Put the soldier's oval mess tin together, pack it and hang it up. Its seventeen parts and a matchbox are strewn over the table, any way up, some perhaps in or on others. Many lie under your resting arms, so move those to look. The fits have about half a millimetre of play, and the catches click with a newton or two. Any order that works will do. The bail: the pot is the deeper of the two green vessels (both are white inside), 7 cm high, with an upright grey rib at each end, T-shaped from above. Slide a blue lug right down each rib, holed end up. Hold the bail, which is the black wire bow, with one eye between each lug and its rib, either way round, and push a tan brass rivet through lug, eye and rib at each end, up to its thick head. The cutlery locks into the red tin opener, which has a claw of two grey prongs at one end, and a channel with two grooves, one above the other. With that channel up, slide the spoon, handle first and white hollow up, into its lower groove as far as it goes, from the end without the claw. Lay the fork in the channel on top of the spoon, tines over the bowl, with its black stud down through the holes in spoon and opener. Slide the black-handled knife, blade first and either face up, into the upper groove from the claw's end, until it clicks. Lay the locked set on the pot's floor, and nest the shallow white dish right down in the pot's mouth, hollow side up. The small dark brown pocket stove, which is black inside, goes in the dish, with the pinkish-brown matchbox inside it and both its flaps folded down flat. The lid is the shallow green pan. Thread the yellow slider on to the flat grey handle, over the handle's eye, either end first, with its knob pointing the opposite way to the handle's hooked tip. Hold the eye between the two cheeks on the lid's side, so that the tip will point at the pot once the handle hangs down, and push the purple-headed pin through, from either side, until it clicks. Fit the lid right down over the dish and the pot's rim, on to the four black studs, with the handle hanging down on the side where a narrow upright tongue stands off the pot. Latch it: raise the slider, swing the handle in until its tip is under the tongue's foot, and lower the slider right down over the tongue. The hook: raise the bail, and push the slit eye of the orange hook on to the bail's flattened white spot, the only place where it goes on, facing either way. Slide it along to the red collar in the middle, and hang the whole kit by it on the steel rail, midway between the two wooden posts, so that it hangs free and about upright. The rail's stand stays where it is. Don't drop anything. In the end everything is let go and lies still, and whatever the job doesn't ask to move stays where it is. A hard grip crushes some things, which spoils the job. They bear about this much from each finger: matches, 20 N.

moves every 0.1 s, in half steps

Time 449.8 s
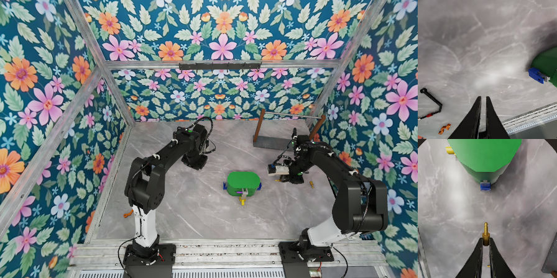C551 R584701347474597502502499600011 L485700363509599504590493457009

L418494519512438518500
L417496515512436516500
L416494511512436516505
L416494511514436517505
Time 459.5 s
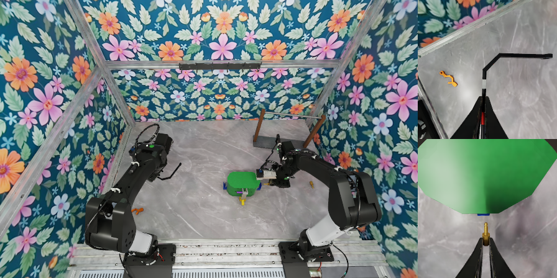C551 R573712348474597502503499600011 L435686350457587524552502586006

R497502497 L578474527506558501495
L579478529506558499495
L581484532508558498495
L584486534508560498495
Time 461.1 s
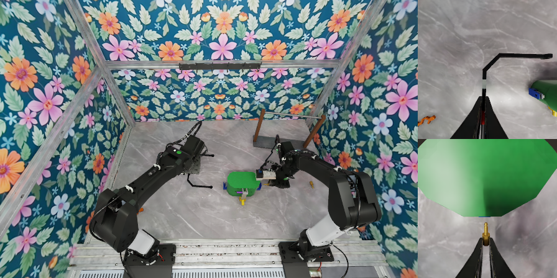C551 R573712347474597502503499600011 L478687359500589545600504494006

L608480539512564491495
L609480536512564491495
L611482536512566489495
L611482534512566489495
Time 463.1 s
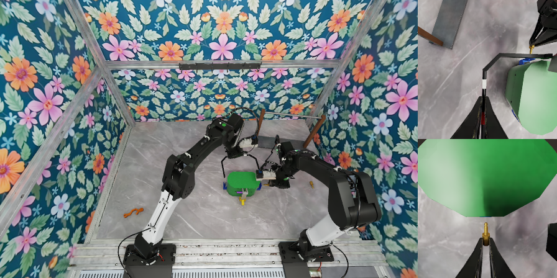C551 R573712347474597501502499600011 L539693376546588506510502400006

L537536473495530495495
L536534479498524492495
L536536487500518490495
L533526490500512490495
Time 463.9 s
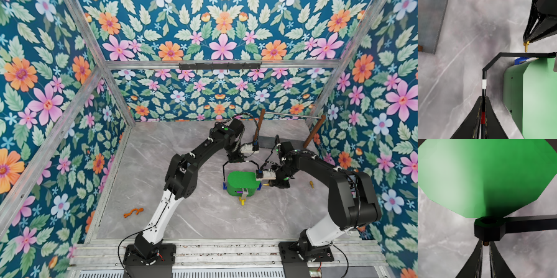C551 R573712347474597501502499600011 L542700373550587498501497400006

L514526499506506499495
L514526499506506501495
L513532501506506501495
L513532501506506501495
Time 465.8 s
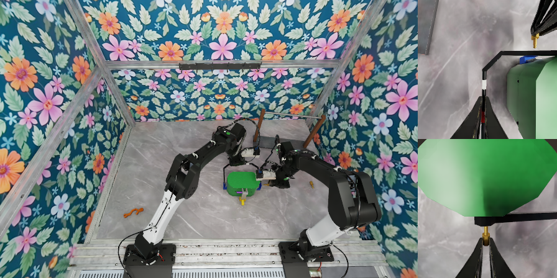C551 R573712347474597502502499600011 L543706373548588500498501400006

L506496499
L506496499
L504492501
L504492501
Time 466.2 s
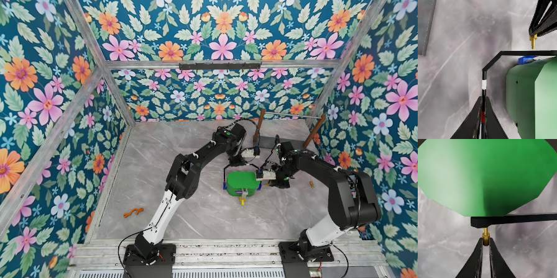C551 R573712347474597502502499600011 L544706372549587498497500400006

L503492503
L500496502
hold
hold
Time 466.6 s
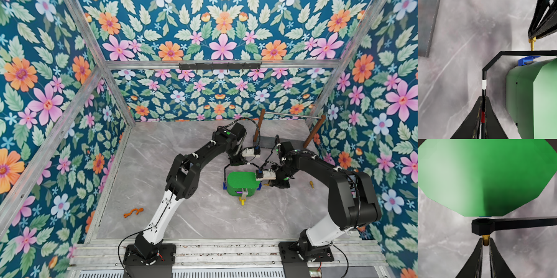C551 R573712347474597502502499600011 L544705373550587499497500400006

hold
L500508498499500504495
L500514498498500509495
L498520500496500511495
L492524500495500515495
L487522497495498515495
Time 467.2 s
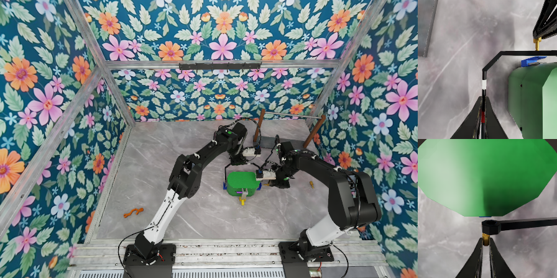C551 R573712347474597502502499600011 L545707374548588498498499400006

L486522495496498517495
L488522493496500517495
L490518494497500515495
L489516490497500513495
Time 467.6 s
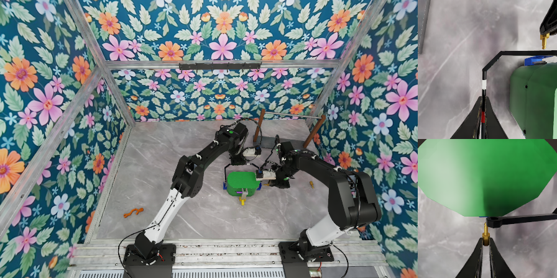C551 R573712347474597502502499600011 L544709374544590496498497400006

L489512488498500511495
L492508494500500508495
L493506496502500508495
L493506496502500508495
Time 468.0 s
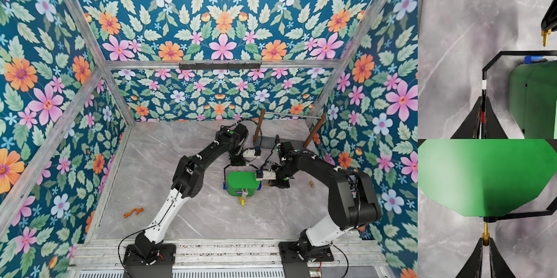C551 R573712347474597502502499600011 L544710374542591496498496400006

L495504495501500506495
L497502497
hold
hold
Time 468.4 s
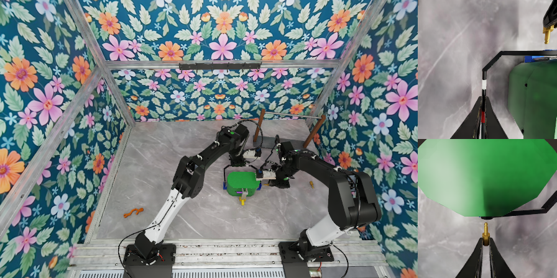C551 R573712347474597502502499600011 L543710373540592496498497400006

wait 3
L501504498
L503508495500500502495
L501510496
L501508498
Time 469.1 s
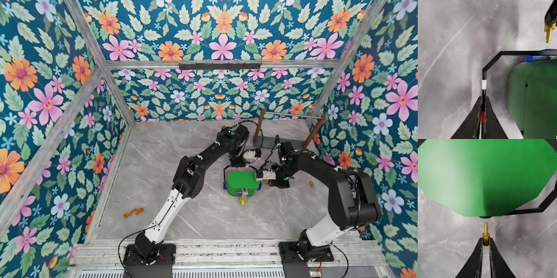C551 R573712347474597502502499600011 L543711373539592496498496400006

L498508500
L496504507
L496502507
L497504507
L501506504
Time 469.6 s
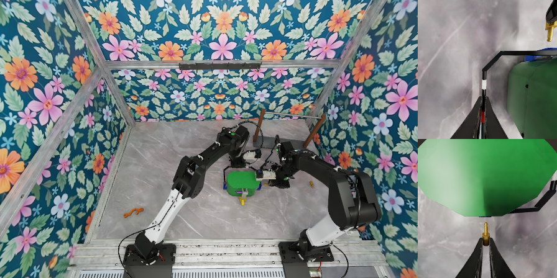C551 R573712347474597502502499600011 L543712372539592495498496400006

L504508501
L502508501
L502508501
L502508501
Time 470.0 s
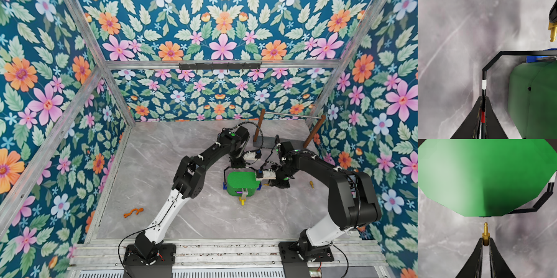C551 R573712347474597502502499600011 L544713372539592496499496400006

L502508501
L502510501
L502512501
L502512501
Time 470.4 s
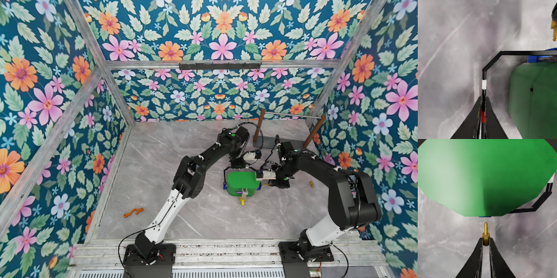C551 R573712347474597502502499600011 L544714373539592496499496400006

L502514500
L497516503
L495514505
L496506507
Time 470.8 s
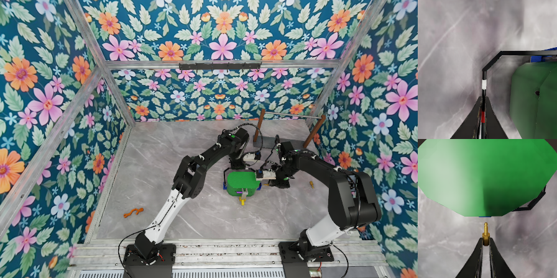C551 R573712347474597502502499600011 L543716372539592496499496400006

L496502507
L497502507
L497502505
L497502505
L497502505
hold
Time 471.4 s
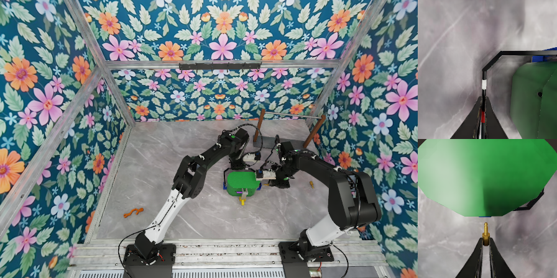C551 R573712347474597502502499600011 L544716372539592496499496400006

hold
hold
hold
hold
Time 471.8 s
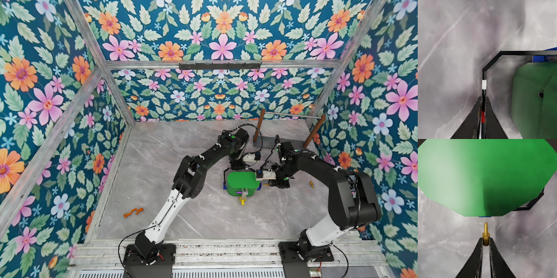C551 R573712347474597502503499600011 L544716373539592496498497400006

L498496500
hold
L498496500
hold
L498496500
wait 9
R498500499 L500494500
R494498499 L500494500
R489498498 L500494500
R487498499 L500494500
R489498498 L500494500
R494498499 L500494500
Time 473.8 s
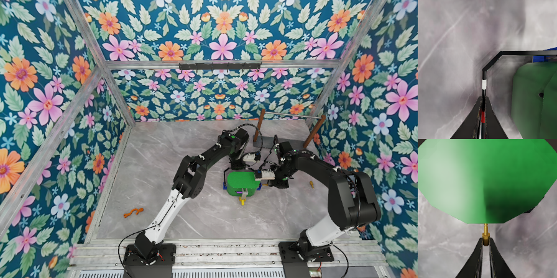C551 R572712347474597501502499600011 L544716373539592496498497400006

L500494500
L500494500
L500494500
L500494500
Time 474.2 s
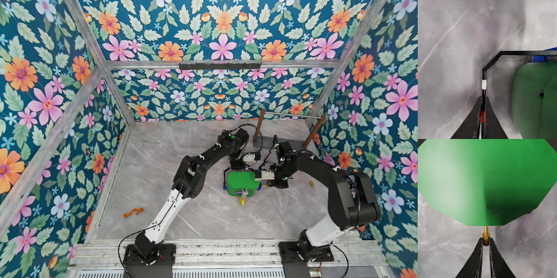C551 R571712347474597501503499600011 L544716373539592496498497400006

L500494500
L500494500
L500494500
L500496500
L500496500
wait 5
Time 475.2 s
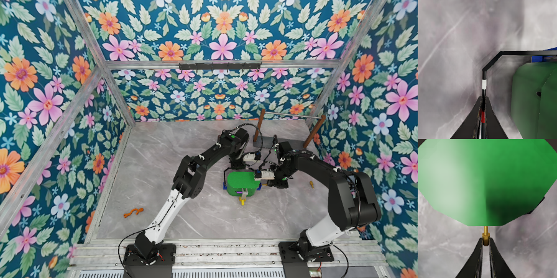C551 R571712347474597502503499600011 L544716373539592496498497400006

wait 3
R498500500 L503500497
L507500494
R496500501 L507498494
R496500501 L509498494
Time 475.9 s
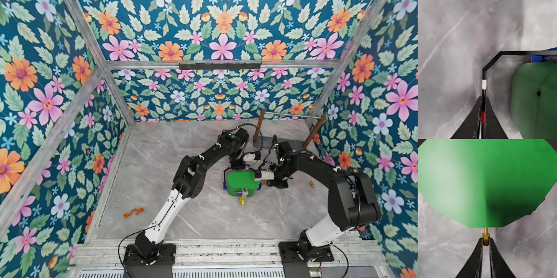C551 R571712347474597502502499600011 L544716373539592496498497400006

R494500501 L509498494
R494500501 L507500494
R494502501 L509502494
R496502501 L509502494
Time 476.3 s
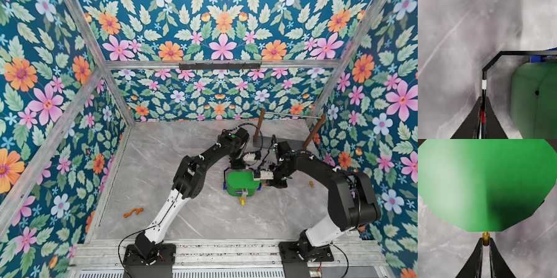C551 R570711347474597502502499600011 L544715373539592496498497400006

R496502499 L507502494
R496502499 L505502497
R494502499
R494502499
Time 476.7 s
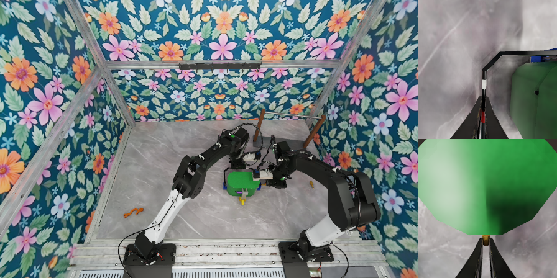C551 R570711347475597502502499600011 L544715373539592496498497400006

R492502500
R492502502
R494502501
R496502501
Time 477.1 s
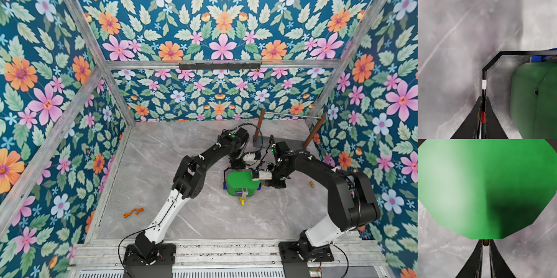C551 R569711347475597502502499600011 L544715373539592496498497400006

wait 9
L500504502
R492502500499498504490
R486502501499498506490
R484500502499498506490
R484500502499498506490
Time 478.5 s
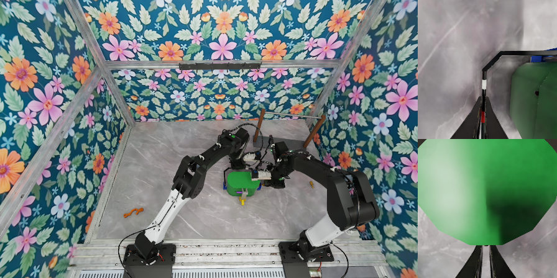C551 R567712347473596501502499600011 L544715372539592496499497400006

R484498502
R486498501
R484498500 L502502500
R482498500 L506502499
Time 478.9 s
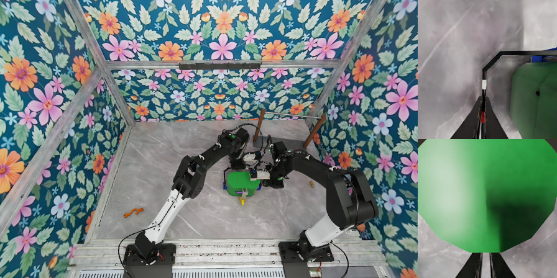C551 R566712347473596501502500600011 L544715373539592497499497400006

R482498500 L508500500
R482498500 L510502500
R482498500 L514500499
R486498501 L509502502
